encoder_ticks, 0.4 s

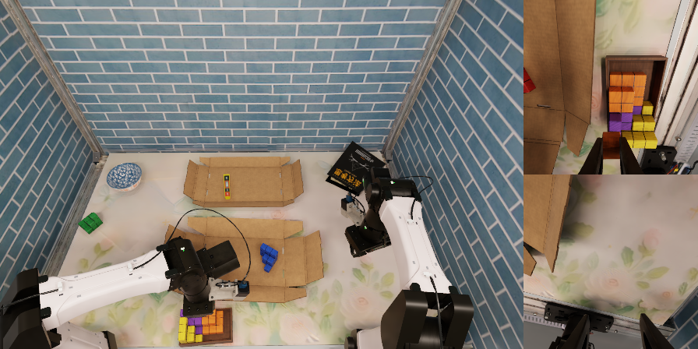R joints -5 82 77 -85 0 -26, 231 -326 169, -2 0 -100, 34 -94 -1, 44. L joints -63 87 68 -69 0 23, 122 73 111, 2 -2 -100, -100 -9 -1, 16. Camera -119 -62 895, 64 -1 -77, -1 -100 0
1989,2979,2919,1080,2050,1757,44,1336,3032,2816,1258,2046,2305,16

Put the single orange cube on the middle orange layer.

1989,2979,2919,1080,2050,1757,43,1335,3055,2808,1268,2048,2310,10
